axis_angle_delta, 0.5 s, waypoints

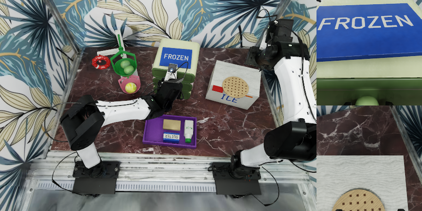R 388 -369 287, 60 -19 -77, -30 -95 -1, 50. L 365 -32 194, 92 -20 -34, -21 -98 0, 30. Camera -127 11 844, 48 3 -88, 1 -100 -2

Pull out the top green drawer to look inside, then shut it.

right position: 0.0 0.0 0.0; rotation: 0.19 0.94 0.28 0.4; gripper: 5.0
left position: -0.1 0.0 -0.1; rotation: 0.68 0.53 0.51 0.6; gripper: 1.7
